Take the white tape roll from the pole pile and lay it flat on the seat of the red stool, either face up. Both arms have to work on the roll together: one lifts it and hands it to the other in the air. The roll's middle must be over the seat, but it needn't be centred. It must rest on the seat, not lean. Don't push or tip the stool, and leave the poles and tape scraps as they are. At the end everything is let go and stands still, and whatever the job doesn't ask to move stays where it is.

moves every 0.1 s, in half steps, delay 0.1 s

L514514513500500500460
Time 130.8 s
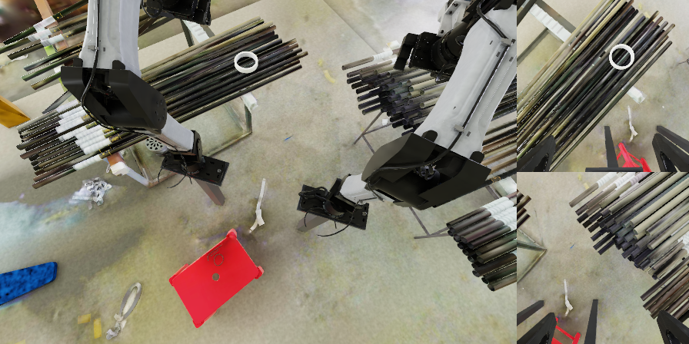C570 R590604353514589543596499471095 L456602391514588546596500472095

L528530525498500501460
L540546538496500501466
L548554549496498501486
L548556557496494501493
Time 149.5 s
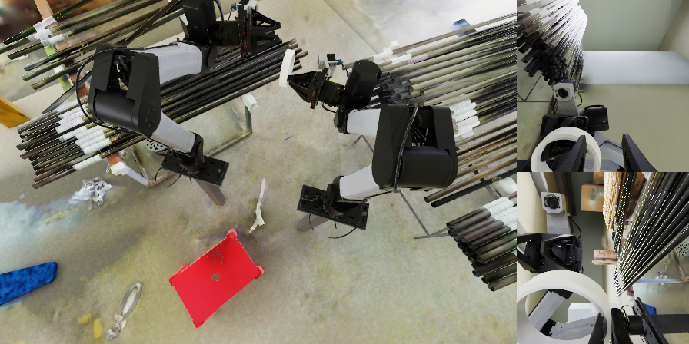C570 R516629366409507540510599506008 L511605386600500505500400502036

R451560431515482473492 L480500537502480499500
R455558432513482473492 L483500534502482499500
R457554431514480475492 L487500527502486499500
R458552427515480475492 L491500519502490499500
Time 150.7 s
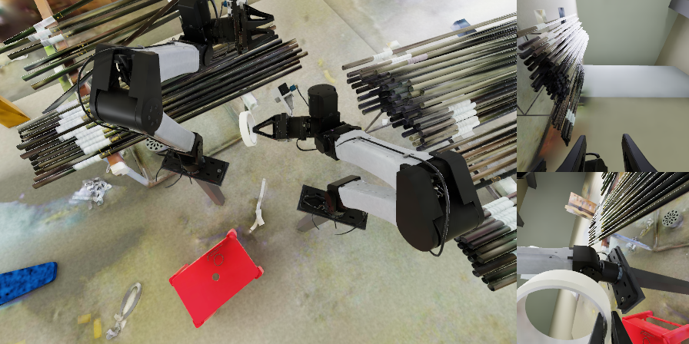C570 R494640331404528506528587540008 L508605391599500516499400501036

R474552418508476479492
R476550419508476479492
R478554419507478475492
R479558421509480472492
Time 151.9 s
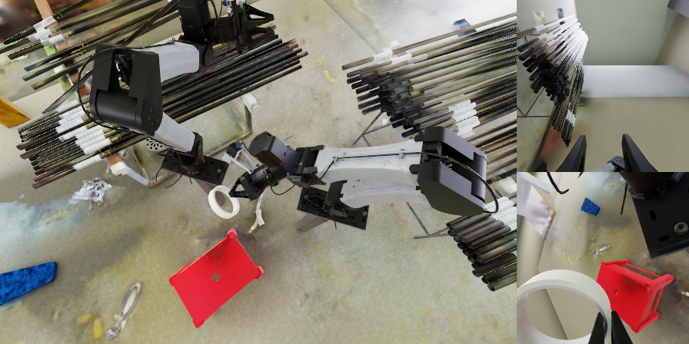C570 R478659290426562475536568564008 L508605391599499516499400500036

R466560462522504469492
R469560465523504470492
R471564467525504472492
R471568467528504473492
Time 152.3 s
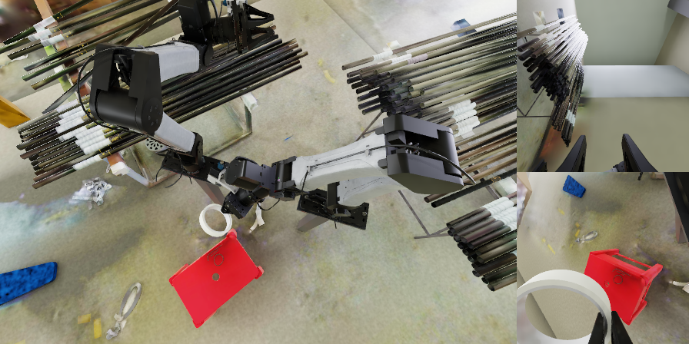C570 R472667281437575479542555572008 L508605391599499516499400501036

R471566467528502475492
R475570466531502476492
R478572469531500476492
R482576468533500478492
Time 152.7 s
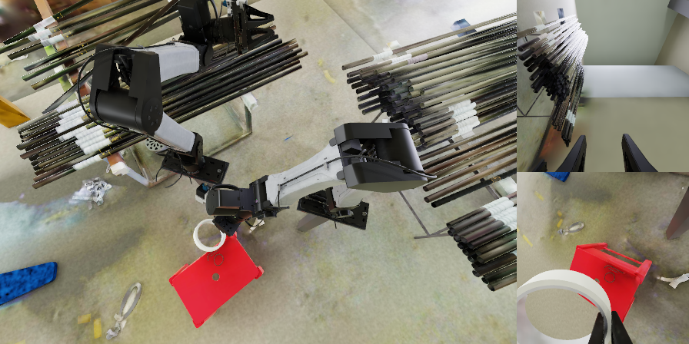C570 R467676272447584486543540581008 L508605391599499516499400501036

R485580469533498478492
R488582468534496480492
R491584469534494480492
R500564485527498484492
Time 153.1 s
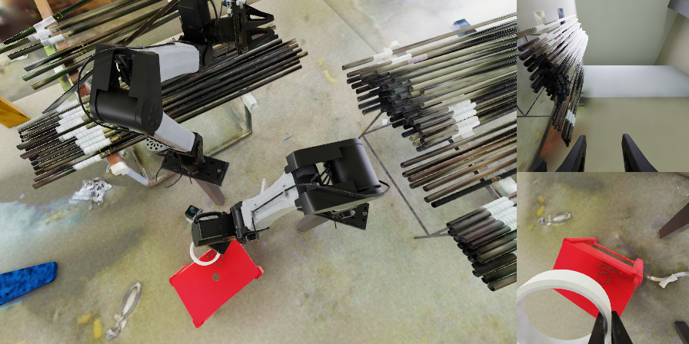C570 R462687264456589495541525588008 L508606391599499516499400501036

R502566487525496484492
R504572484524492482492
R499588475527488479492
R511576482524490482492
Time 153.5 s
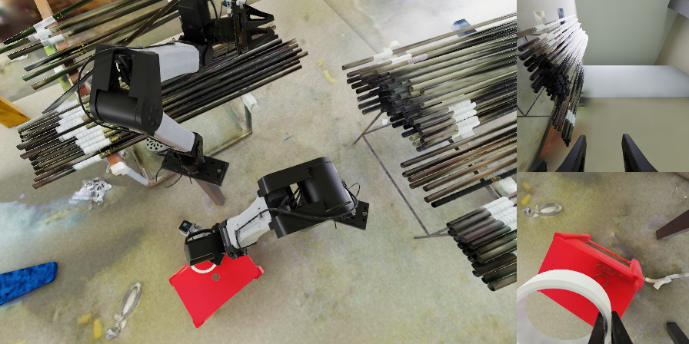C570 R459695258461592501538516591008 L508606391599499516499400501036

R516576485523488481492
R515578487523486481492
R508592479525482478492
R517578487522484481492
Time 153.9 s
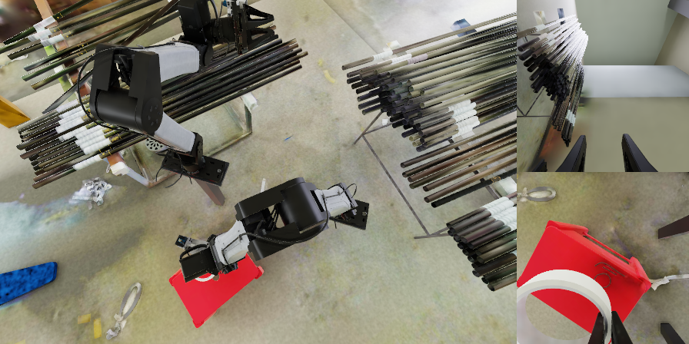C570 R457705252466594504532508594008 L508606391599499516499400501036

R524580489521484479492
R522584489519482478492
R516594485516480477492
R524584491514482477492
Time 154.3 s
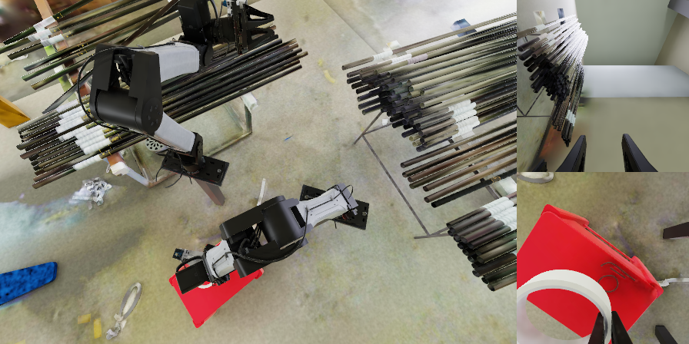C570 R454715246470595505524502597008 L508606391599499516499400501036

R530576497510484478492
R531568499508486479492
R529566498505486482492
R531564499505488482492
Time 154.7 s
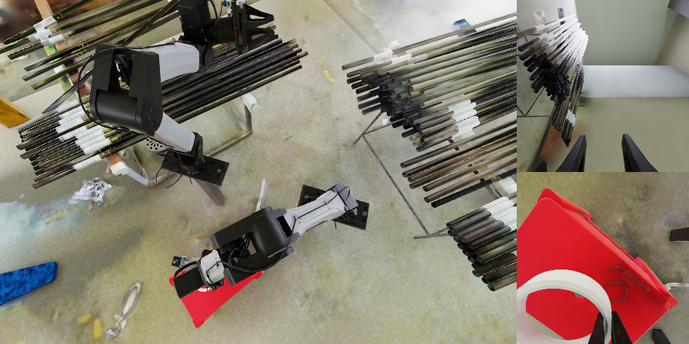C570 R453722244475597504518500598008 L508606391599499516499400501036

R534558502505490482492
R532552503506492484492
R533548505506492486492
R533548505506492486492
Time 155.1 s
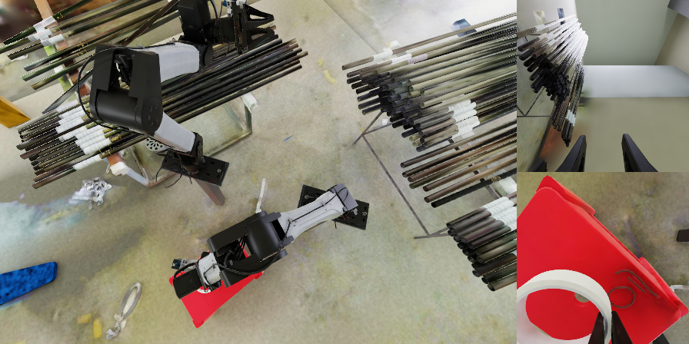C570 R453726242477597503516501599008 L508606391599499516499400501036

R535548506506492484492
R535550504506492484492
R536544508506494486492
R536538510506494486492
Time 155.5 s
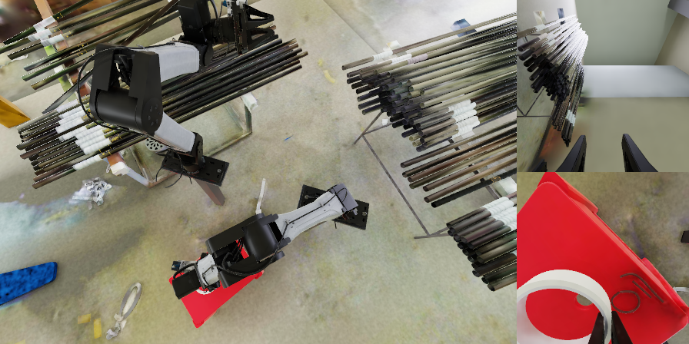C570 R452729241478598501513502599008 L508606391599499516499400501036

R539534512507496488492
R537532512507496488492
R537532512507496488492
R537532514507496488492
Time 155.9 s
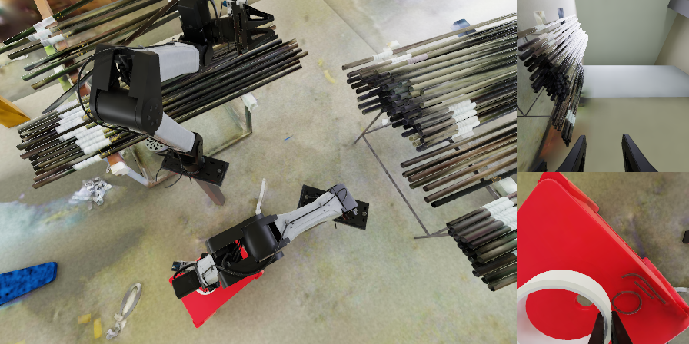C570 R453729241479598501513502599008 L508606391599499516499400501036

R533530513507498490492
R526520511505498490492
R517510508505500494492
R507502504
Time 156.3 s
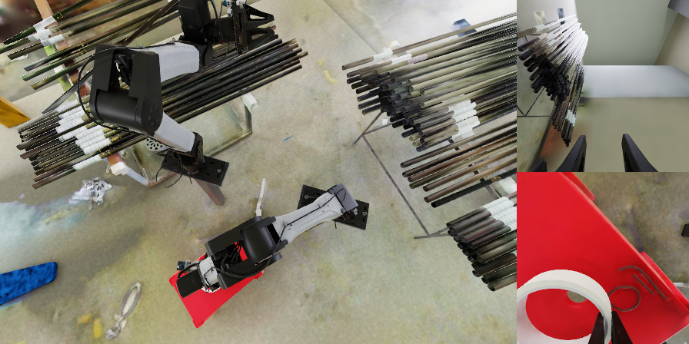C570 R457733242484599504511498599008 L508606391599499516499400501036

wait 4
R499506502
R499512502499500498492
R499516502
R498518501
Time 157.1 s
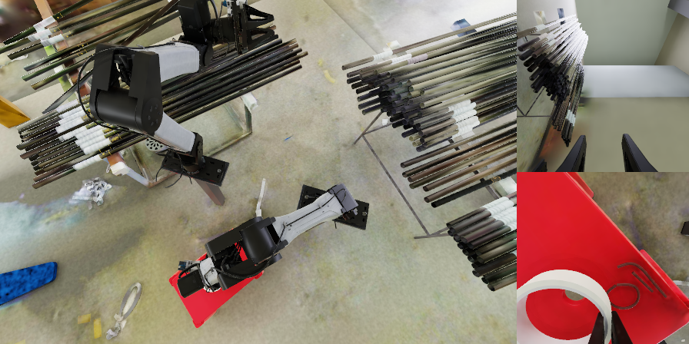C570 R458734243485599504511497599008 L508606391599499516499400501036

R491516498499500498492
R486510496
R484510494
R488512495
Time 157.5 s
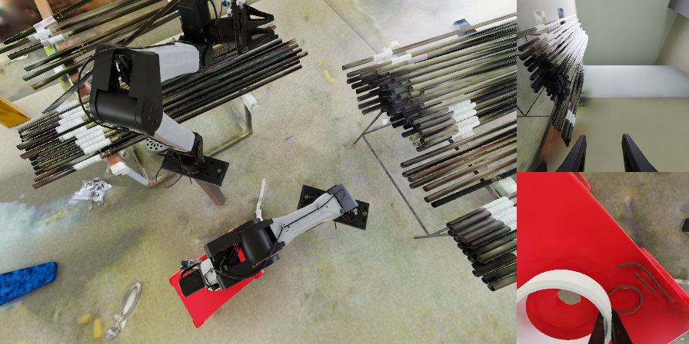C570 R458737243486599505511497599008 L508606391599499516499400501036

R491514497498500499492
R491514497
R491512497
R491510497
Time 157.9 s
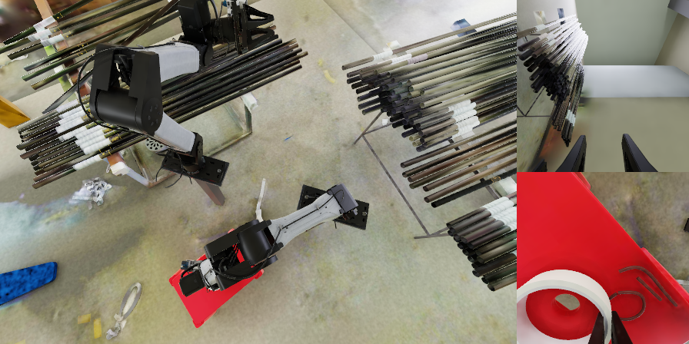C570 R459739243487599505511496599008 L508606391599499516499400501036

R491510497
R490510495
R488512493
R500500500500500500492
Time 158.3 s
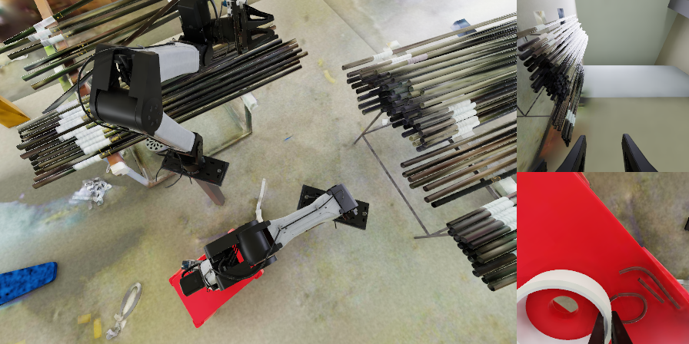C570 R459740243488599506511496599008 L508606391599499516499400501036

hold
hold
hold
R500500500500500500529
R500500500500500500529
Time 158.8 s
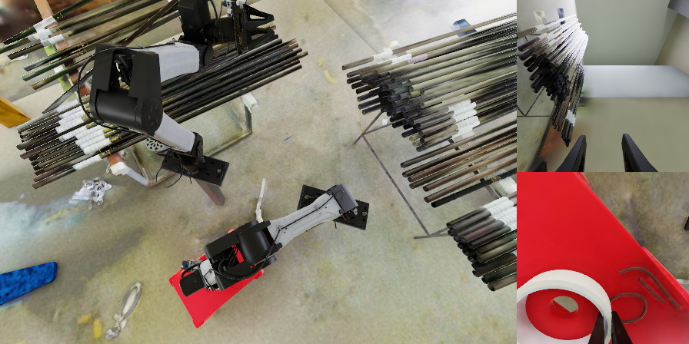C570 R459740243488599506511496599015 L508606391599499516499400501036

R498500501500500500522
hold
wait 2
R498462501
R498426501
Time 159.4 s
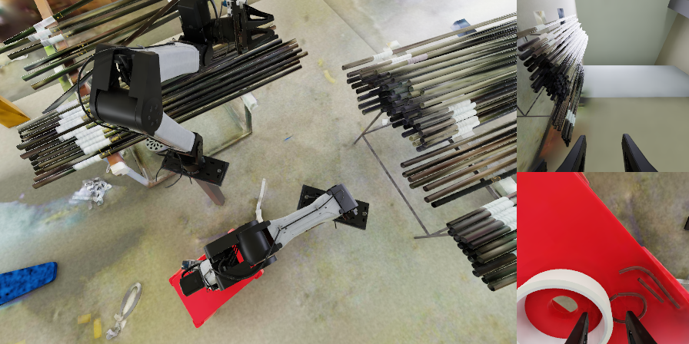C570 R459740243488599506511495599036 L508606391599499516499400501036

R498378499
R478336490497500505500
R468362484495500510500
R476412488496500507500
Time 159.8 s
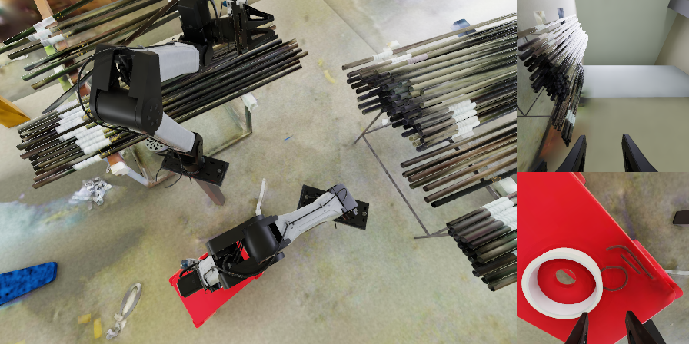C570 R459723243488599505511496599036 L508606391599499516499400501036

R500468500
R515494508503500495500
R510492505
R502490501
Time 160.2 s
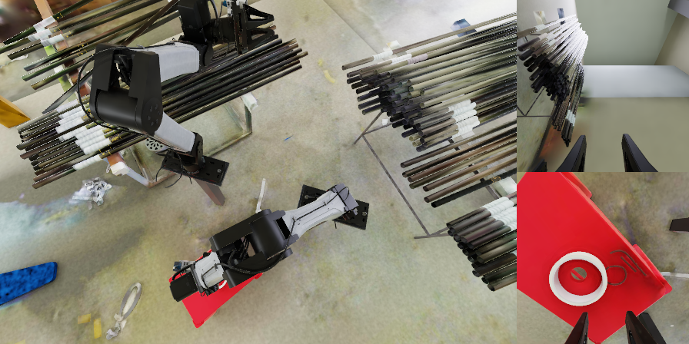C570 R459721243488599506511496599036 L508606391599499516499400501036

R498488499
R495488497
R493488498
R493488498
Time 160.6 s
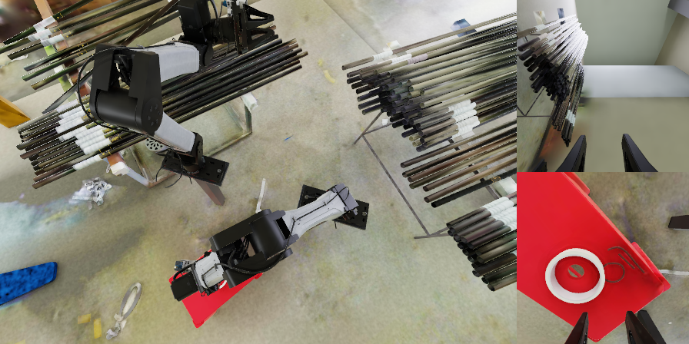C570 R460721243489599506511495599036 L508606391599499516499400501036

R493488498
R493490496
R495494497
hold
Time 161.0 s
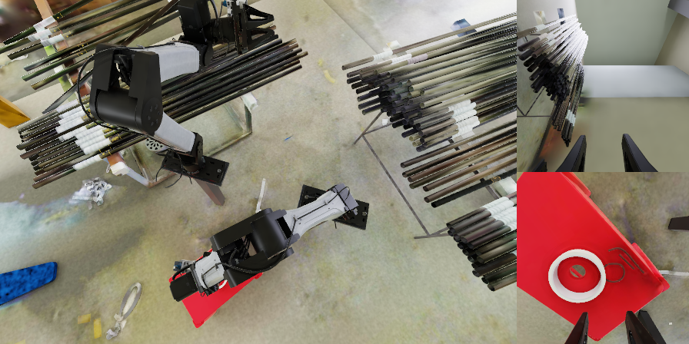C570 R459719243488599506511496599036 L508606391599499516499400501036

hold
hold
hold
hold
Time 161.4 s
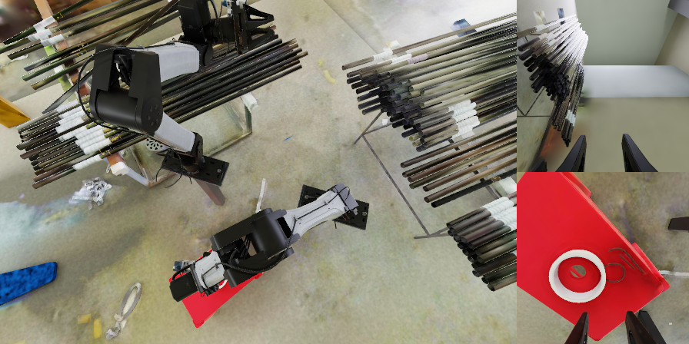C570 R459719243488599506511496599036 L508606391599499516499400501036

hold
hold
hold
hold
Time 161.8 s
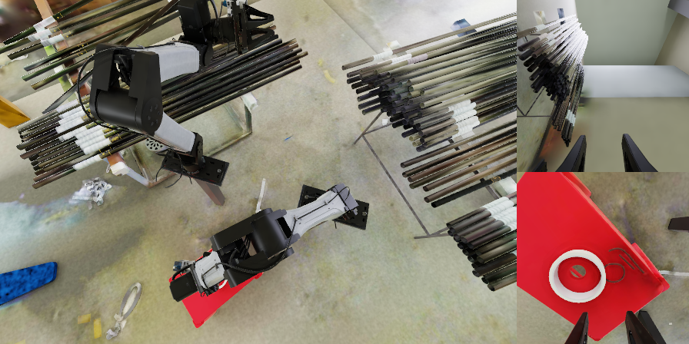C570 R459719243488599506511496599036 L508606391599499516499400501036

hold
hold
hold
hold
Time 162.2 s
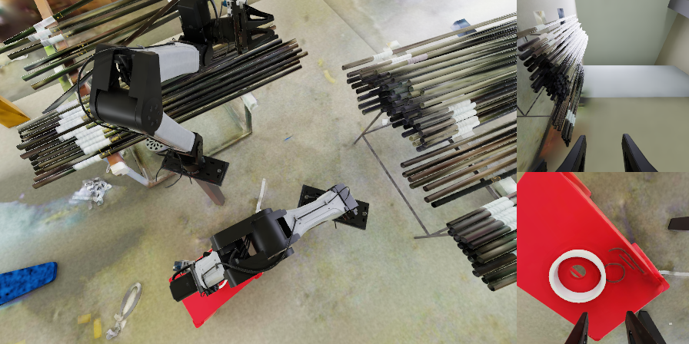C570 R459719243488599506511496599036 L508606391599499516499400501036

done
